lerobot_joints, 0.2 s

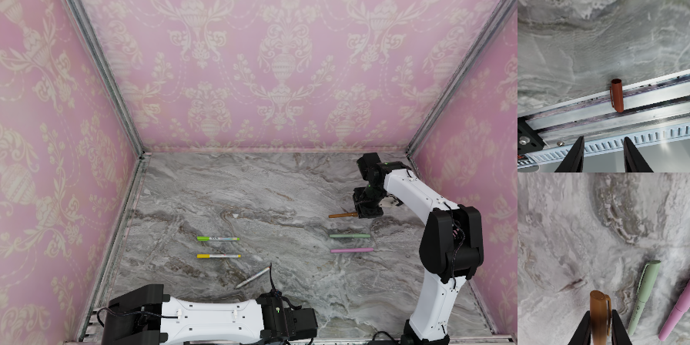R joints 8 115 92 -62 2 93, 398 -257 68, 9 -2 -100, -99 -9 -8, 17. L joints -83 84 53 -62 2 -64, 18 85 59, -5 4 -100, -31 -95 -2, 34. Camera -93 111 891, 63 -3 -78, -2 -100 2
{"right_j1.pos": 7.7, "right_j2.pos": 115.0, "right_j3.pos": 91.9, "right_j4.pos": -61.9, "right_j5.pos": 2.0, "right_j6.pos": 92.6, "right_grip.pos": 18, "left_j1.pos": -83.1, "left_j2.pos": 83.8, "left_j3.pos": 53.2, "left_j4.pos": -61.9, "left_j5.pos": 2.4, "left_j6.pos": -64.2, "left_grip.pos": 37}

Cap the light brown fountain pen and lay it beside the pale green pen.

{"right_j1.pos": 6.4, "right_j2.pos": 118.0, "right_j3.pos": 94.9, "right_j4.pos": -65.8, "right_j5.pos": -0.1, "right_j6.pos": 95.5, "right_grip.pos": 11, "left_j1.pos": -83.6, "left_j2.pos": 84.0, "left_j3.pos": 54.2, "left_j4.pos": -59.6, "left_j5.pos": 0.2, "left_j6.pos": -72.3, "left_grip.pos": 35}
